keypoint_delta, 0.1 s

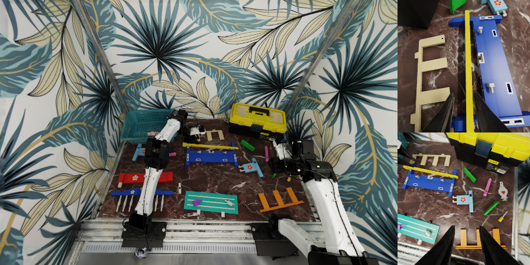R 365 654 358, -9 83 56, 99 -1 17, 46. L 9 825 606, 66 75 -2, -6 3 -100, 37. Camera 893, 2 78 63, 100 -2 0

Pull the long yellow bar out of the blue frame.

R500500500496500499504500501 L497505502505494500505495491
